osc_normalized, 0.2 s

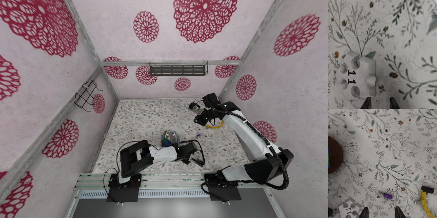R 319 -163 229, 33 28 -90, 76 -64 8, 30. L 142 -138 30, 13 -56 -82, -79 44 -42, 22. Camera -56 59 799, 64 0 -77, 0 -100 0

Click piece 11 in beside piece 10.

[0.000, 0.000, 0.000, 0.000, 0.000, 0.000, 0.35, 0.000, -0.020, -0.025, 0.005, 0.000, -0.001, 0.52]
